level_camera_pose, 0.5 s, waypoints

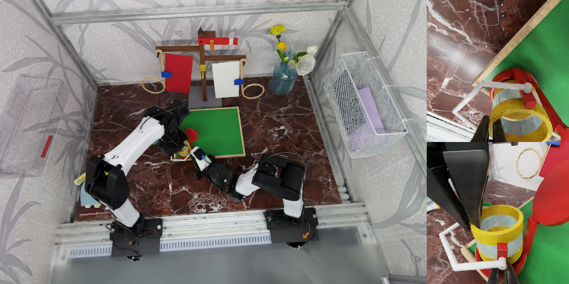R -96 877 384, -70 16 70, 70 -1 71, 8. L -149 845 394, 7 100 1, 69 -6 72, 6. Camera 987, -1 89 45, 100 1 0
R476719346430516570570499571008 L463711349507600501569494572006

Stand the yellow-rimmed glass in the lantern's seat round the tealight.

R476719345429516569570499572000 L462712349505600502570495571000
